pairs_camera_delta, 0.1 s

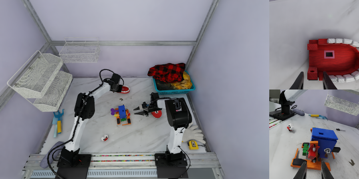R 5 164 861, -97 22 4, -19 -90 40, 24. L -152 -1 1065, 8 15 98, 98 14 -10, 32. Camera 883, 1 -62 -79

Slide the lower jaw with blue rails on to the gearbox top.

R: grip=-1 | L: position x=-1 y=+2 z=+10 rotation rx=-0.1 ry=+0.2 rz=-0.1 grip=+1
